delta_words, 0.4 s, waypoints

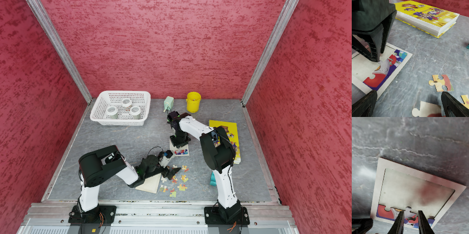R 30 838 462, -2 100 0, 92 2 39, 19. L 0 847 367, 77 41 48, 55 -5 -84, 93. Camera 866, 1 78 63, 100 -1 0

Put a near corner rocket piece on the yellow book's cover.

R right 7 up 8 near 8 ccw 23 close 1 L left 2 down 9 near 4 tipnear 1 tipleft 1 open 1
